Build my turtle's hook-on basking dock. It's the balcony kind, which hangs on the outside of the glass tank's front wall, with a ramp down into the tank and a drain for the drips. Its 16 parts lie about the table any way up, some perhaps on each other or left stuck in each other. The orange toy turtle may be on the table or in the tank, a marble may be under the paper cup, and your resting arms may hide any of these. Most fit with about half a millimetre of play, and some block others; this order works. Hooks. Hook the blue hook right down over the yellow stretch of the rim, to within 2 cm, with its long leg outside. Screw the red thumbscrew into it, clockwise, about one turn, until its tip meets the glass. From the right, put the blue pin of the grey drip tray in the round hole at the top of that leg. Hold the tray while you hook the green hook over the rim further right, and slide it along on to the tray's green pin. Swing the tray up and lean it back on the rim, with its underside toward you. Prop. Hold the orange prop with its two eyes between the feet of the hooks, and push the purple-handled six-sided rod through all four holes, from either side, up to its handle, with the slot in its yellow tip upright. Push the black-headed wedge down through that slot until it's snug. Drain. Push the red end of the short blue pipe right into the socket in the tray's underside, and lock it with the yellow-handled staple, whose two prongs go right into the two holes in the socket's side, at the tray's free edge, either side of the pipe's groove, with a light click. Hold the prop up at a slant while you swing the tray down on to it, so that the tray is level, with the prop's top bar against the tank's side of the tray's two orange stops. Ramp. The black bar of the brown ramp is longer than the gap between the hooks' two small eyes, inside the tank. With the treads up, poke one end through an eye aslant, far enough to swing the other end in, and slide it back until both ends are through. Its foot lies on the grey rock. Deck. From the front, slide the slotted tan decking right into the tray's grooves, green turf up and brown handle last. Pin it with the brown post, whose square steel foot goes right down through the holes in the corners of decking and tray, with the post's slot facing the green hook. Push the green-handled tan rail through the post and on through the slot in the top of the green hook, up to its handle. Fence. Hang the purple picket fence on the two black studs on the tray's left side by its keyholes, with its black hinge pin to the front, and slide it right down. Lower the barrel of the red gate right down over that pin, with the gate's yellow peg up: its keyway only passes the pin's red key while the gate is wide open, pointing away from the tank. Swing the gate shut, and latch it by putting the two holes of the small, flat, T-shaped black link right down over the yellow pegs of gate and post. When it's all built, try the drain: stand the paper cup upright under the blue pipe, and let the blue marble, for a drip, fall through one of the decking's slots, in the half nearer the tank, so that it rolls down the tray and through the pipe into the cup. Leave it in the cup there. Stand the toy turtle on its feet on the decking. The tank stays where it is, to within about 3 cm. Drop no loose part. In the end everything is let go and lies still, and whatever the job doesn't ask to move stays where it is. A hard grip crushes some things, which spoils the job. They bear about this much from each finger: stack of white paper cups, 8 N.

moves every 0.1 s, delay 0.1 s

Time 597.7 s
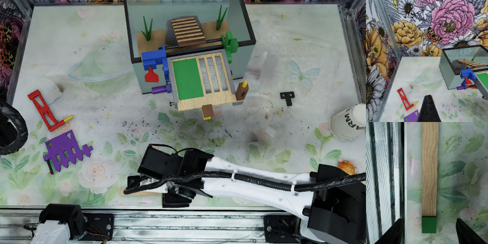C571 R485699269476597499495500600069 L423606296502533594600500498000

hold
hold
hold
R498510501500500500485
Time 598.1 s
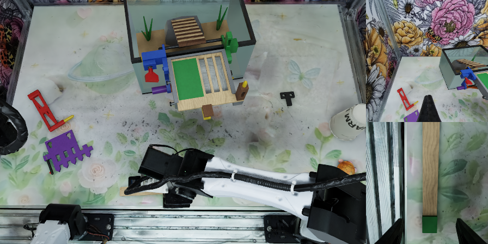C571 R486699269477597499495500600069 L423606296502533594600500498000

R496518501500500499485
R495523501500500499492
R494516501
R492510501
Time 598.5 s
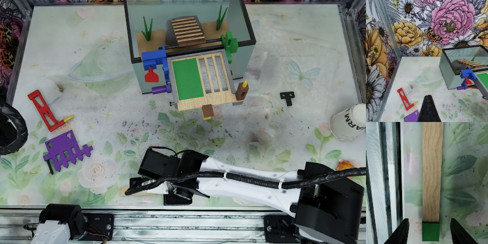C571 R487706269481598497495502600054 L423606296502533594600500498000

R490507502501500504500
R491509502501500503500
R493510501
R493507500
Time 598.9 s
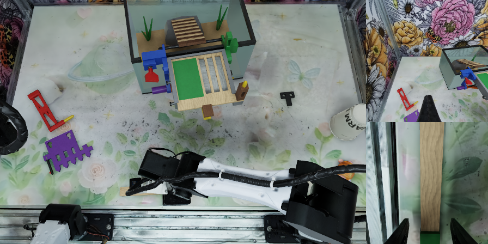C571 R485709269480598498495501600054 L423606296502533594600500498000

R493506500
R493506500
R494508500
R494506499
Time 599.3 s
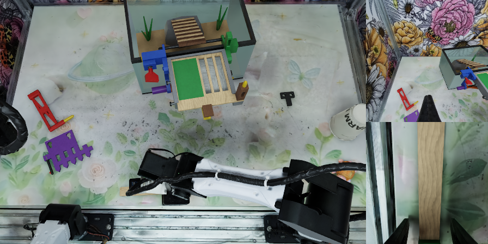C571 R485711269479598498495501600054 L423606296502533594600500498000

R495503499
R495500499
R496501499
R496501499
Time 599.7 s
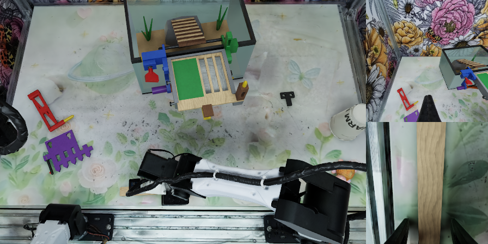C571 R484711269479598498495501600054 L423606296502533594600500498000

R497500499
R497500499
hold
hold
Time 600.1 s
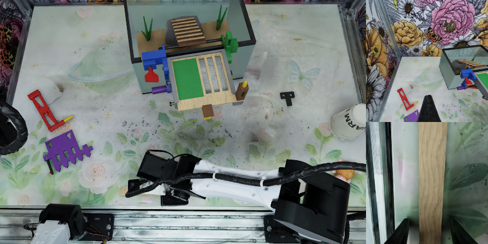C571 R484711269478598498494500600054 L423606296502533594600500498000

hold
R499500500500500500460
R499500501500500500460
R500501501501501500465
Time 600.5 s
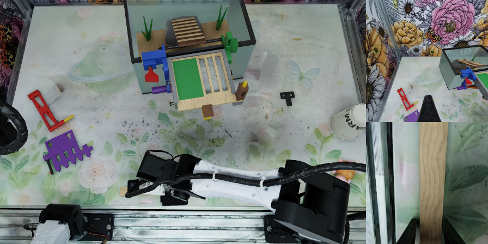C571 R483711269477597498494500600025 L423606296502533594600500498000

R501501501500501500476
R501501501500501500476
R501501501500500500476
R501491501
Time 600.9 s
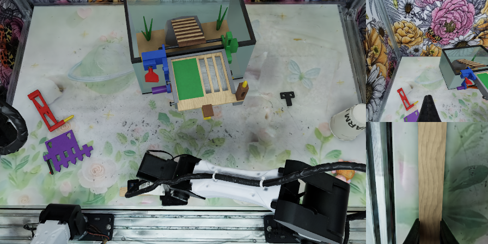C571 R483711269477597498495500600025 L423606296502533594600500498000

R501481501
R502466501
R500451501
R499455502
R499464502502500503490
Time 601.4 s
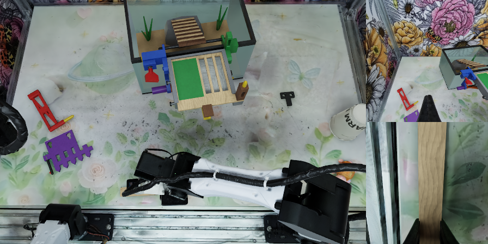C571 R483705269479598498495501600025 L423606296502533594600500498000

R502478501
R503485500
R501484501
R499484502
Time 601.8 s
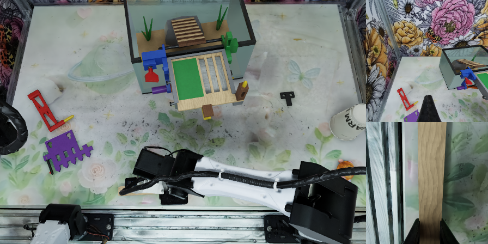C571 R484703269480598497495502600025 L423606296502533594600500498000

R497484502501500503490
R496487502501500503490
R497493501
hold
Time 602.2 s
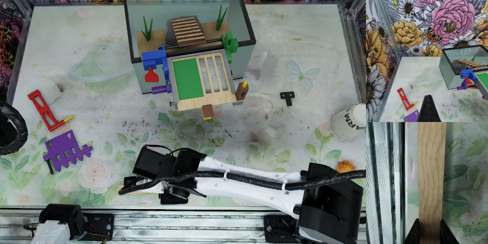C571 R483699269477597498495501600025 L423606296502533594600500498000

hold
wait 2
R504484508497507502490 L505487501501500498540
R508466515493513504490 L509474501502500496540
R510454519492517506490 L516478503504499492540
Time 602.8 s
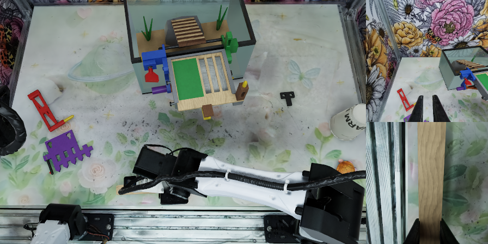C571 R485697270478597498498502600025 L426601295506530595600498494039

R509449520490518508490 L516495505503495490517
R510460511490515506490 L512510506501492490509
R511466507488514504490 L508513507504487487500
R512467507488514503490 L506512506507485484500
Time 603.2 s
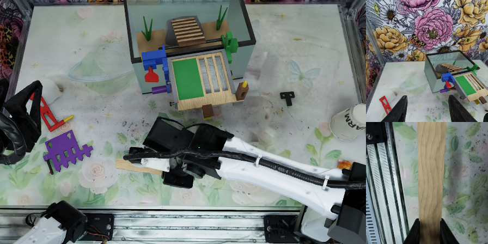C571 R487681277468595498516507598025 L435600296515528595599489487055

R510467508488514504490 L508511505508486484500
R509463509489514505490 L509508506508486482500
R510462509488514506490 L510507507509487481500
R509464508489513505490 L511508506508490482500
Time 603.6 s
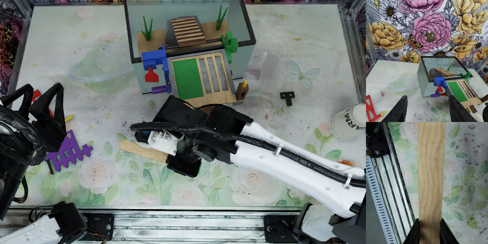C571 R490670283463593496530516594025 L443605296515520597596474490055

R510463509488514506490 L514508505508492482500
R510462508488514506490 L516506505508494481500
R509464508488513506490 L518507504507496482500
R509462509488513506490 L519508504506497481500
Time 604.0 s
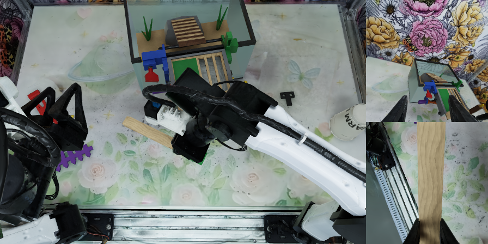C571 R493657288456590496542525587025 L449609297515512598591460491055

R509463509488513506490 L520507503506498480500
R508467509488513506490 L519508503505498482500
R508473512486514506490 L522509502506500480500
R508477515483516506490 L526510502506500477500
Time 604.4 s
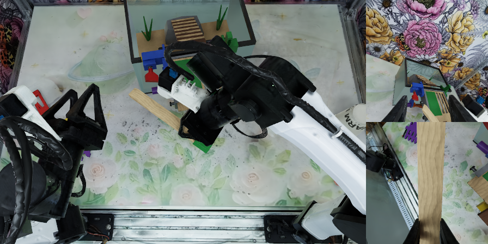C571 R497642292447585499552533579025 L456611298517504599582444489055

R504487511485512504490 L520508502504500482500
R504491513485513506490 L521507502504501480500
R505494514485514507490 L524508502504502478500
R505497521484516510490 L530515502504504477500
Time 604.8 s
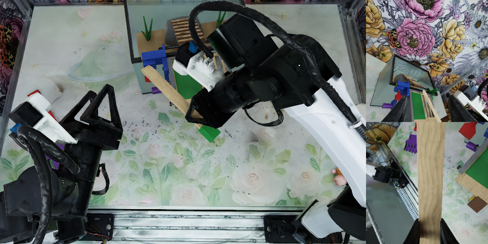C571 R500636297442582498561544566025 L463614298518496598568429484055

R506499527485518512490 L534516502504505476500
R505501527485518514490 L533513502504505474500
R504502527486518515490 L531511501503506472500
R504497528488518516490 L530510500503506471500
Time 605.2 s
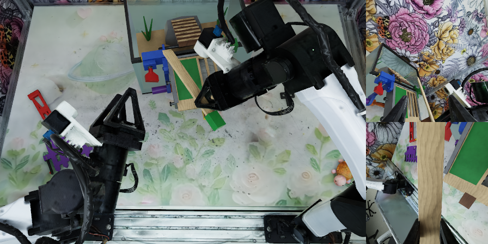C571 R506638305436577500569558544025 L473619300520490597551416480055

R504494529489517518490 L530511500502507471500
R504493530490517518490 L531512499502508472500
R505495531489517518490 L530512499502509472500
R505494532490516519490 L530511498501510472500
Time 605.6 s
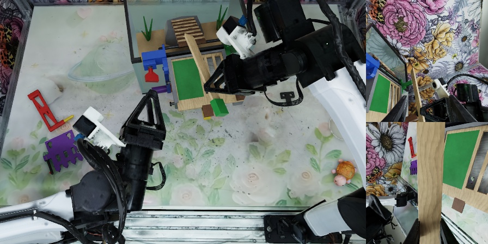C571 R510638314427568507568570522025 L483624301521484596527406478055

R506494532490516519490 L530512498501511473500
R501493523494510515490 L531513498500511473500
R497492513497504511490 L531514498500511474500
R494491506500500508490 L532514498499511474500
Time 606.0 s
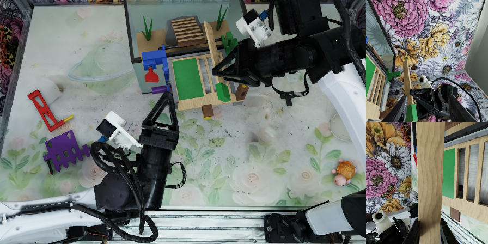C571 R514638322421560513561579505025 L492629301522479595501402478055

R494494503501499506490 L532511497499512474500
R495496502501499505490 L532507497498512473500
R495497502501499505490 L532506497498512473500
R497497502501499504490 L524504497499510480500
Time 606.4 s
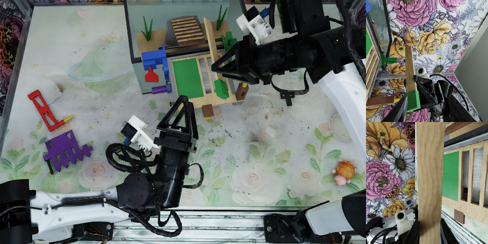C571 R513638322419558513559581505025 L500633302524476594474405482055

R498498501 L522506497499510483500
R499498500 L521506497498509484500
L524507497498509485500
L521507496499508491500
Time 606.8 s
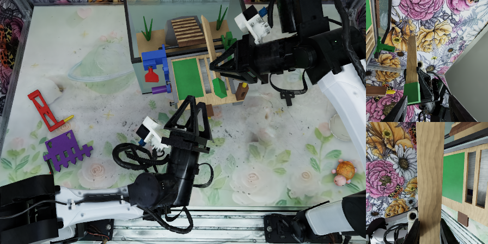C571 R512637322418555513556582507025 L504634302524474593456411486055

L519508496499507493500
L517506496499507494500
L519507497499507494500
L519508497499507495500
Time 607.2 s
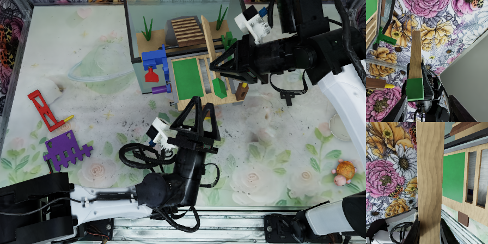C571 R512637322418555513556582507025 L507635302524473593448416489055

L519509497499507495500
L519509496499507495500
L517508496499506497500
L514507496500505500500
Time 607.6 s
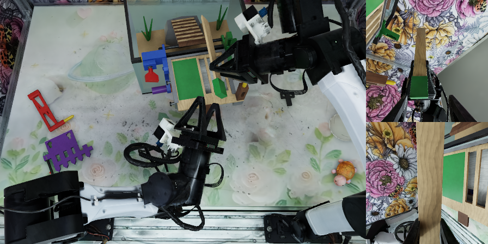C571 R512637322418555513556582507025 L510636302525473593441420492055

L512506496500505502500
L511505496500504502500
L511506496500504503500
L511506496501504504500
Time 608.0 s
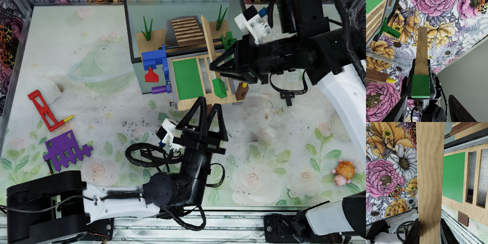C571 R512637322418555513556582507025 L510636302525472593439421493055

L510506497501504504500
L507505498500503504500
L504503499
L502502499
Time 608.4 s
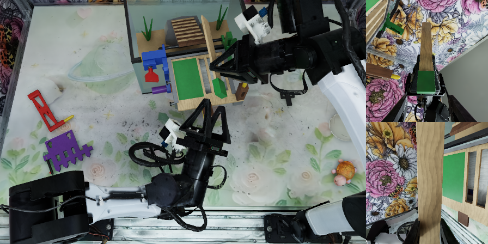C571 R512637322418555513556582507025 L513637301529473592442419495055

hold
hold
L498499500
L498499500
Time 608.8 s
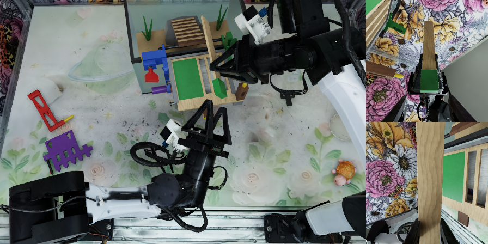C571 R512637322418555513556582506025 L513638301530473592442418495055

L498499500
L498499500
L498499500
L498499500
L498499500
L500497506
L502495511
L504493514
L504492512
L505492511
L505494510501500500500
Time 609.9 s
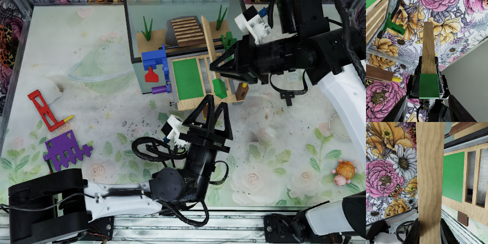C571 R512637322418556513557582506025 L514637304530474592442418496055

L505494511
L504495510
L505497510
L506498511
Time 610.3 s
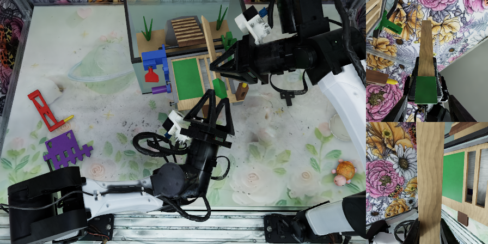C571 R512637322418556513557582506025 L514635306529473592442419495055

L506498511
L505500508
L505502506
L504503505
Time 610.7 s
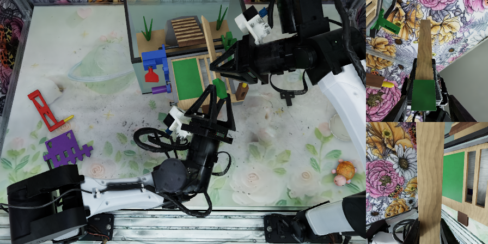C571 R512637322418556513557582506025 L515634308529473592441419495055

L504503505
L504502505
L503502504
L502502502
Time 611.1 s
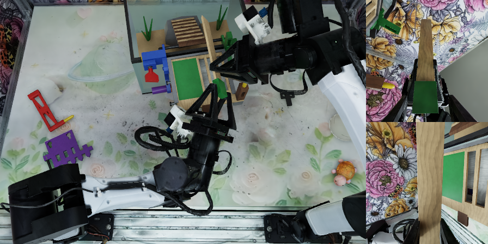C571 R512637322418556513557582506025 L516634309530473592442419495055

hold
hold
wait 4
L500500500500500499460
L500500500500499500460
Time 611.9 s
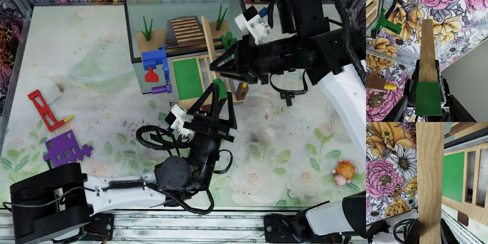C571 R512637322418556513557582506025 L516635309530473592442419495036

L500500500500499500464
L500500500500499500473
L499500500500500500473
L499500500500500500473
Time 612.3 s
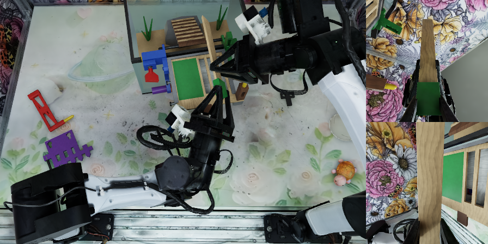C571 R512637322418556513557582506025 L516635309530473592442419495027

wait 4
R500500501500500500524
R500500501500500500524
R499500500500500500521
hold
hold
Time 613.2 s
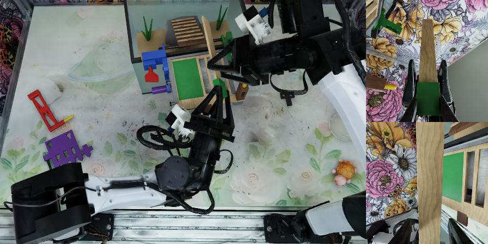C571 R512637322418556513557582506048 L516635309530473592442419495027

hold
R507495500
R515491499
R520486497
R522481495
R514486493500497500500
R506493492499496500500
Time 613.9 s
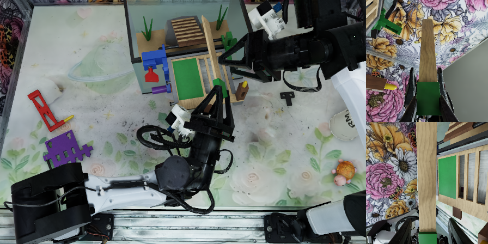C571 R519632323419556516558582506048 L516635309530473592442419495027

R500499493498496500500
R499501496498497501500
R498501498499497501500
R498500499
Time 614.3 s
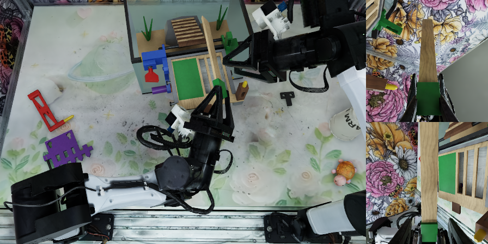C571 R520632321419556514558581506048 L516635309530473592442418495027

hold
hold
R499502501
R500502501
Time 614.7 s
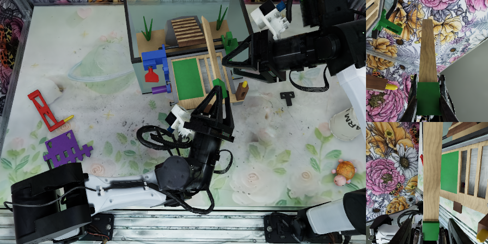C571 R519632321418556513557582507048 L516635309530473592442418495027

hold
hold
R502499495501501495493 L500504486498500504490
R504497489503501490493 L501510472495500509490
R506495485505502487500 L501513463494499513490
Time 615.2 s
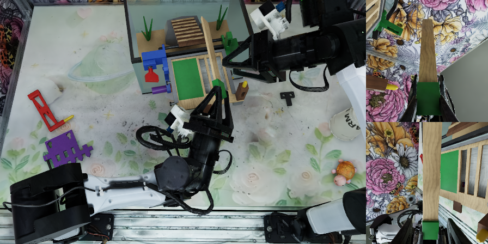C571 R520631320419557513558581507042 L516636306531475592444417496027

R507495482507502484492 L502516458494498516490
R509495479507502482492 L500520460494496518490
R511493479508503482495 L498522464494496519490
R514491478510503482500 L497522463495495520490
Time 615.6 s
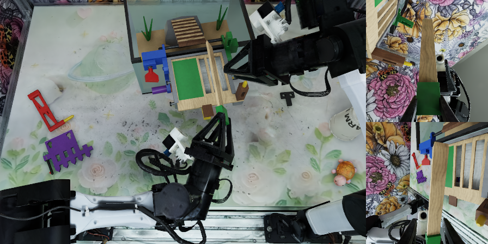C571 R520630316427567515569572511034 L517639292537484592455410502027

R515493478510504482500 L496521463497495521490
R515493480510504483500 L496521464498495521490
R515495484510504482500 L496523463499495522490
R516497488511504482500 L496522463500495522490
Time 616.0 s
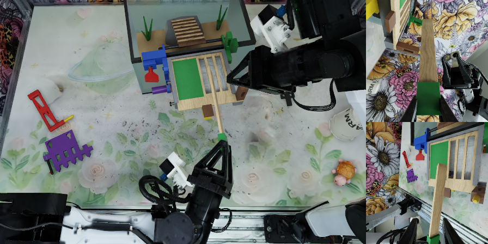C571 R521627309438576521578560516034 L517644279539492592471404504027

R516499491510505483500 L497520466501495521490
R517503495512505482500 L505521468502495521490
R518504498514505480500 L513523468502494521490
R516502500512505484500 L514519476502495517490
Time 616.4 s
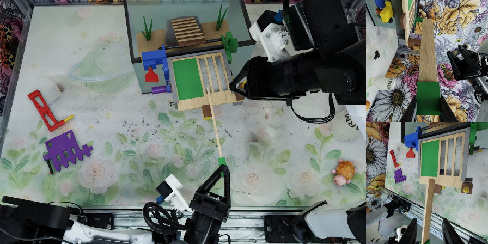C571 R523628307450582527587545520034 L518649268539497592487401502027

R517507505512505484500 L522512483501496512490
R518512510513506483500 L529510490501496510490
R516512510512505484500 L531510492501496508490
R513508513514504486500 L532513494501497508490
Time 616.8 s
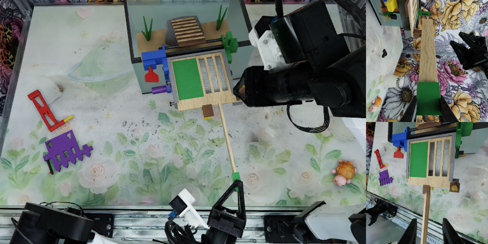C571 R526633307464587533593530522034 L527650262538499592493400501027

R512503514514504488500 L528513498501497507490
R511502513513504489500 L527509500501498505490
R510500511512503491500 L523509501501498504490
R509500510511503492500 L520510500501499504490
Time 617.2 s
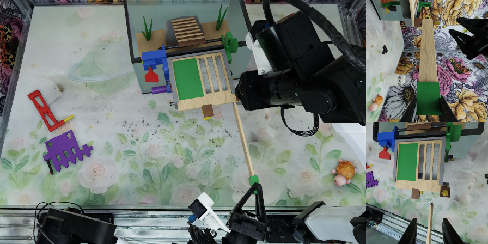C571 R527635309473588539595519523034 L534652262536499593496400501027

R509499508510503494500 L517509499501499504490
R508499508511503494500 L514508501501500504490
R509499509511503493500 L511508504501500504490
R508500509511503492500 L509508507501500504490
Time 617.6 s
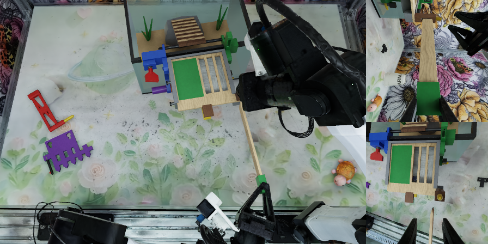C571 R528637310478587543596512524034 L537652263536499593496400500027

R509500510512503492500 L510508507500500503490
R509501510512504491500 L510507507
R509498509511504493500 L510507504
R507494508510503496500 L508507501501500503490
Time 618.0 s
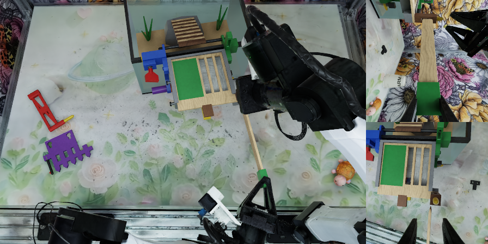C571 R529640312484587547597504524034 L538653266536499593497400501027

R507493506508503498500 L507506499
R506493504507503498500 L507506498
R506493503506503498500 L506506498
R506494503506503498500 L506505498
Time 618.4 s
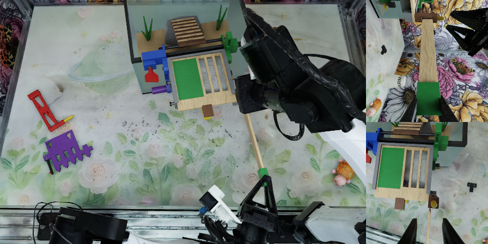C571 R530639313486585550597502524034 L539653266536499593497400500027

R505495502505503499500 L505505499
R504497502503502500500 L503503499
R502498502
hold
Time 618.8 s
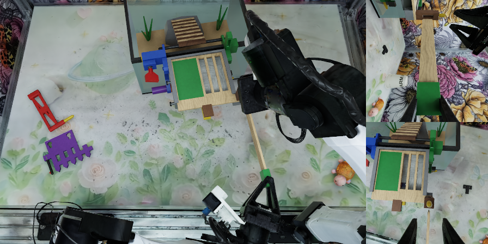C571 R531638313487583554597500523034 L540654266536499593499400500027

hold
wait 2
R499507504
R497512507
R496513507500500499500
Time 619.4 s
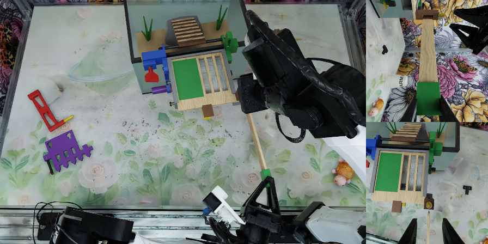C571 R531639314488583554597500523034 L540654266536499593499400499027

R497511508
R497508508
R497508509
R498507508
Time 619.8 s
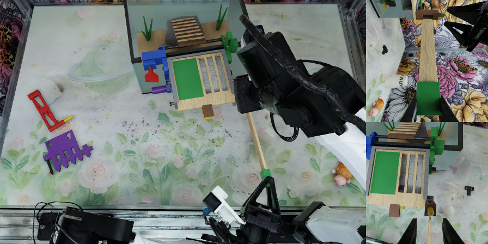C571 R530642315488583554598500522034 L540654266536499593499400499027

R498507508
R498509507
R498509507
R499508505
